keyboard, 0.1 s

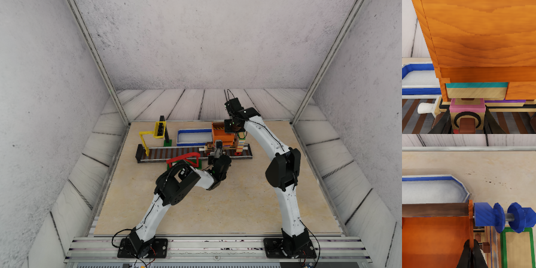R 157 697 643, -3 85 52, 100 1 4, 4. L 76 784 577, -4 16 99, 100 2 3, 31. Camera 880, -1 75 66, 100 1 0

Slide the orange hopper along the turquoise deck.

R> x4 L> d1 r1 s1 i1 l1 x31
